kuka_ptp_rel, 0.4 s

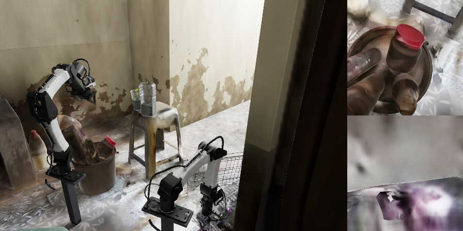R joints -21 165 66 8 -1 89, 272 -401 35, -2 2 -100, -94 34 2, 51. L joints 13 76 99 -83 6 11, 275 350 661, 51 2 -86, 2 -100 -1, 94. Camera -665 -637 1107, 84 39 -39, 42 -91 0

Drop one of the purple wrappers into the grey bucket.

R: PTP_REL {A1 0.07, A2 2.21, A3 1.64, A4 0.57, A5 0.04, A6 -1.51}
R: GRIP(50.8)
